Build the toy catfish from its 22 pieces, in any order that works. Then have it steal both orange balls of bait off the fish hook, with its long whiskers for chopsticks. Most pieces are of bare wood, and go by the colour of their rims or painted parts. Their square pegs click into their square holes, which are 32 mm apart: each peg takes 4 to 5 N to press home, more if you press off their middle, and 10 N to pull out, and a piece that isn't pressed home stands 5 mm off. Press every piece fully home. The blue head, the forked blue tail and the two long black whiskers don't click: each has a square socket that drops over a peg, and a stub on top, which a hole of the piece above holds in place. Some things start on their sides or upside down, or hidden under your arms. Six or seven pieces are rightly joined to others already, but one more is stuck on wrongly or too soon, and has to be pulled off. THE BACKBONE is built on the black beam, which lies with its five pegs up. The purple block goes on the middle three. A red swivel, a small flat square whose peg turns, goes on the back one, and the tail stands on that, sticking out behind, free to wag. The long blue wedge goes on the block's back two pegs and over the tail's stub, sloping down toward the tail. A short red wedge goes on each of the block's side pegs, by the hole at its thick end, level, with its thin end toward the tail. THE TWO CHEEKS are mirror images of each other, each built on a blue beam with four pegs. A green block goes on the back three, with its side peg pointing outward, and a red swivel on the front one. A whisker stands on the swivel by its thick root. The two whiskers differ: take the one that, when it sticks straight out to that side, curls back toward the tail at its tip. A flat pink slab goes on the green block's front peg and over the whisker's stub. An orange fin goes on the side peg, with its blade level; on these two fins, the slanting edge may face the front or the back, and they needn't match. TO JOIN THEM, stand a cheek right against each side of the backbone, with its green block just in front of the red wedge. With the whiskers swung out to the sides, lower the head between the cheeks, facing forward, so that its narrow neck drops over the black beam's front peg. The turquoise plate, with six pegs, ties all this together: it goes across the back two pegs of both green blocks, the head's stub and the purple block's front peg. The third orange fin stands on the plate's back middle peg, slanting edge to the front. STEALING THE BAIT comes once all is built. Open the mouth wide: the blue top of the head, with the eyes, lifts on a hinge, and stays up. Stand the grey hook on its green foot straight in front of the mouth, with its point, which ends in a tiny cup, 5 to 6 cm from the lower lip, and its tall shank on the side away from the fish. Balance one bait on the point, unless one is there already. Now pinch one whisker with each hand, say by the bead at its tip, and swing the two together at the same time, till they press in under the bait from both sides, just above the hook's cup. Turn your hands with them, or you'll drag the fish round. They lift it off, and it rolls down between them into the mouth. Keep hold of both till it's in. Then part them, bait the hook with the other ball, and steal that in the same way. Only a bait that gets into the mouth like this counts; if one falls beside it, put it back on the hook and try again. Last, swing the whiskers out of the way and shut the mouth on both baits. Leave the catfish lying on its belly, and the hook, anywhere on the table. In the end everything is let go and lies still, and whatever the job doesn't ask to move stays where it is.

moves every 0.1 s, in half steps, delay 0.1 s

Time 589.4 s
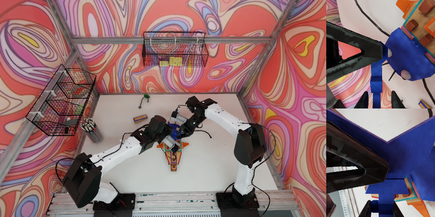C551 R518686352440575472533555577025 L509681361552562559441576472029

L498496500
hold
L500496500
L500496500
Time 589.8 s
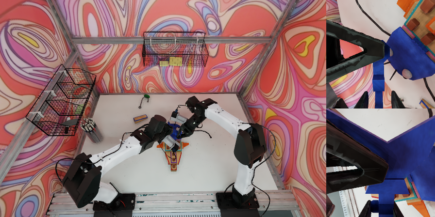C551 R518686352440575472533555577025 L508681361552563559440575472029

L500496500
L500496500
L500496500
L500494500
L500494500
L500494500
L500494500502498502470
L500496500502498502470
L500496500502500500488
L500498500502500500493
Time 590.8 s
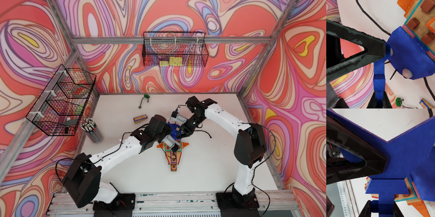C551 R518686352440575472533555577025 L508681361551563559440575472007

L500498500502500500493
L500498500502500500493
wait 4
R502500502500500500515
R502502500500500500515
R502500500500500500514
R500502502
